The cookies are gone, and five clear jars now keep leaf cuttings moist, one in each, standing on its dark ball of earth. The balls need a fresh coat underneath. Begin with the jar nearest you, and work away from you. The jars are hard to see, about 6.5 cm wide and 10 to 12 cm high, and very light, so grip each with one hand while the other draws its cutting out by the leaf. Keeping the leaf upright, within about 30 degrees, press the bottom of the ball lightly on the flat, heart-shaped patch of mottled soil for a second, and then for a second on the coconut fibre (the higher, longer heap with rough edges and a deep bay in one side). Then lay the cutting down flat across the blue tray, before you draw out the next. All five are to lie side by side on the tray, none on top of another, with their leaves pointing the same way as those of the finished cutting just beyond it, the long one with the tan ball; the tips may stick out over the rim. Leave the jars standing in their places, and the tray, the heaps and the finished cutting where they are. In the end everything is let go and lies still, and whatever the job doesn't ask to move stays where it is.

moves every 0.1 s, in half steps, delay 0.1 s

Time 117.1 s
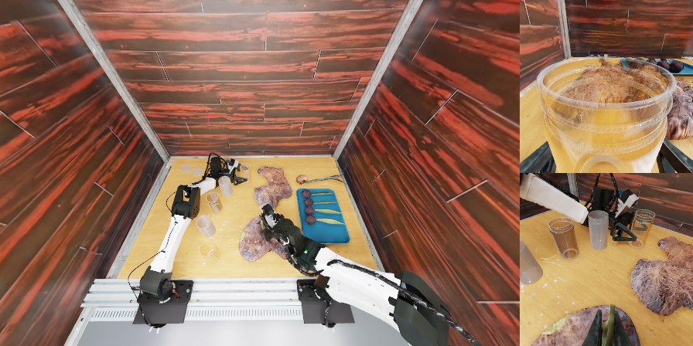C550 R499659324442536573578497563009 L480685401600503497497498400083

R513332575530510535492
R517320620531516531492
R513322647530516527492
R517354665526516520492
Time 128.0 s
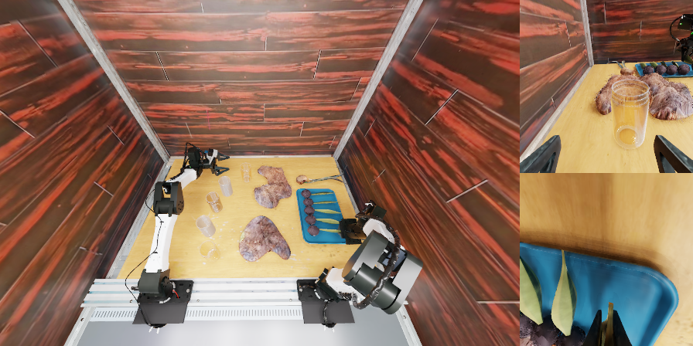C550 R592693318490594533503533406014 L453669409600503509509509401083

R491504489499502501521
R493494485
R496474476
R500452472
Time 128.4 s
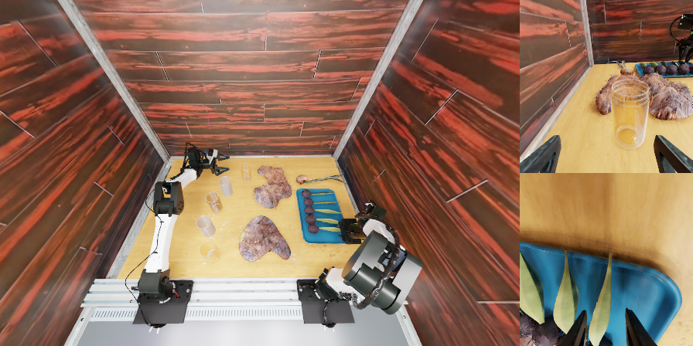C550 R591692317489594533502534406035 L453669409600503509509509401083

R503426469
R500410469
R487402468496498501540
R474400466493496504540
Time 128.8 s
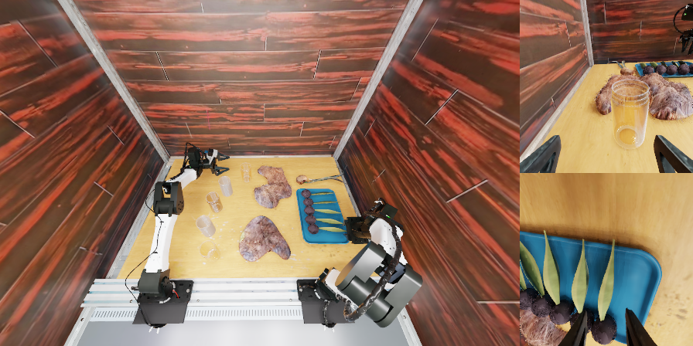C550 R594678315492593536501536407053 L453669409600503509509509401083

R463408469492496506538
R460418472492498506517
R463442475492500506509
R467460479492500506500
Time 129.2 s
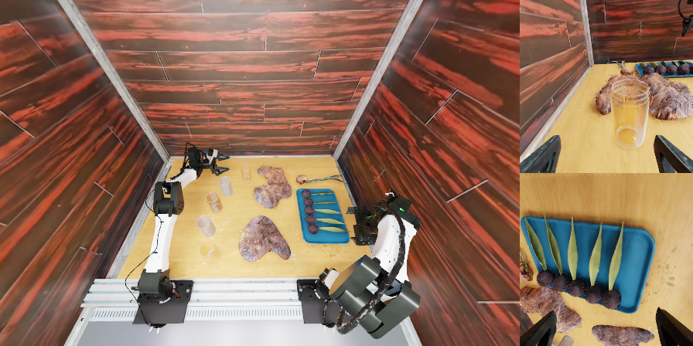C550 R590662314491593536503536407091 L453669409600503509509509401083

R476482482492502506500
R484494485493502504500
R490500487
R494500492
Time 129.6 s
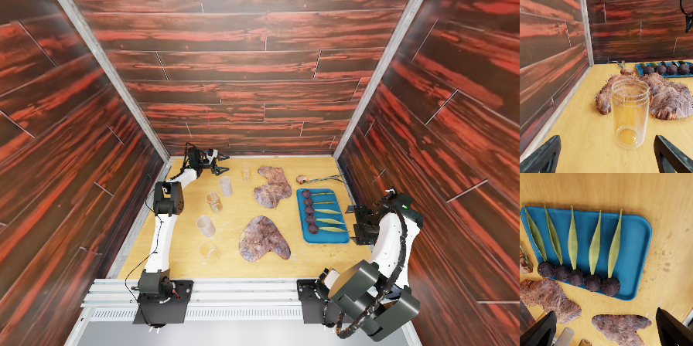C550 R588661312488594533502534406091 L453669409600503509509509401083

R497498494
R497498494
R499498496
hold
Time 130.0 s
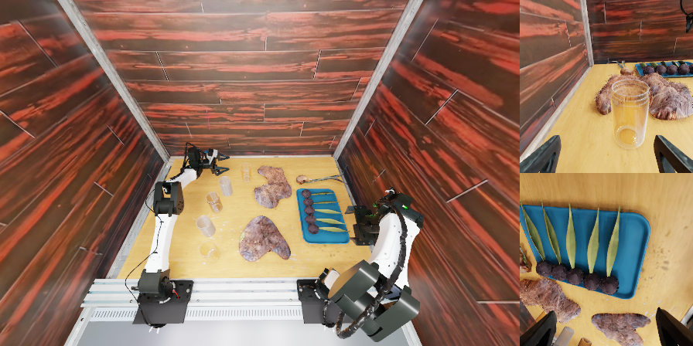C550 R588660312488594533502534406091 L453669409600503509509509401083

hold
hold
hold
hold
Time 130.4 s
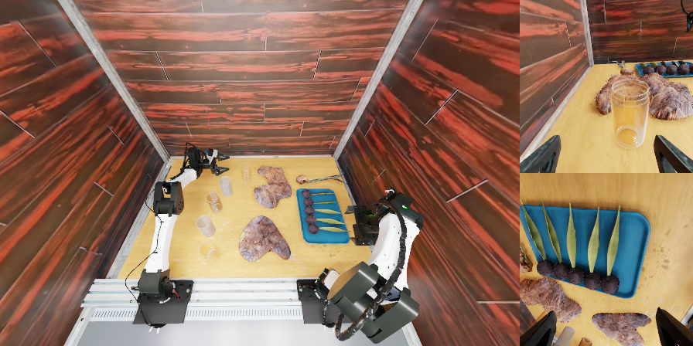C550 R588660312488594533501534406091 L453669409600503509509509401083

hold
hold
hold
hold
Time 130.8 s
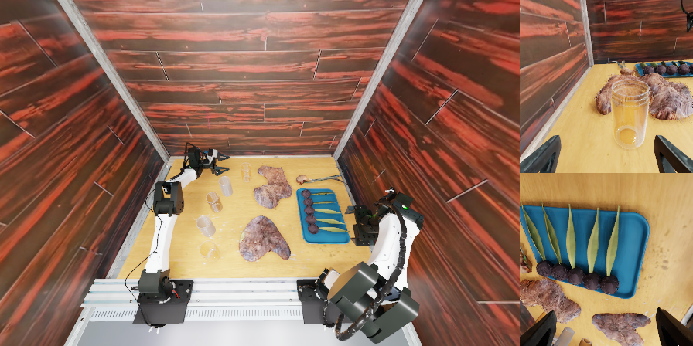C550 R588660312489594533501533406091 L453669409600503509509509401083

hold
hold
hold
hold
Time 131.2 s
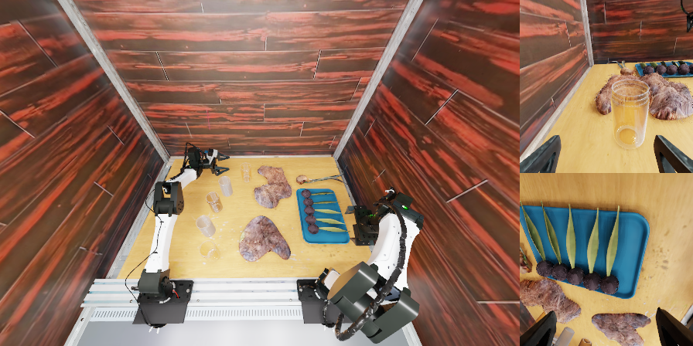C550 R588660312489594533501533406091 L453669409600503509509509401083

hold
hold
hold
hold
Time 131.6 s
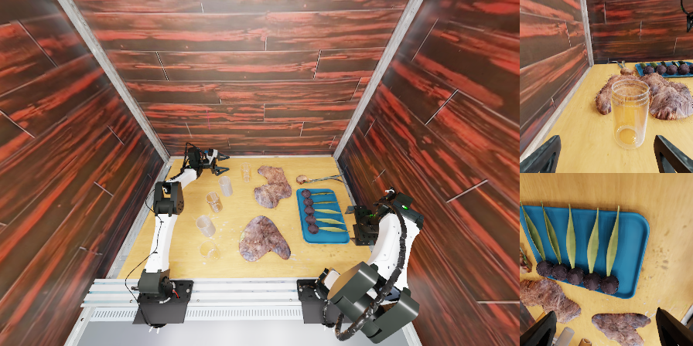C550 R588660312489594533501533406091 L453669409600503509509509401083

done
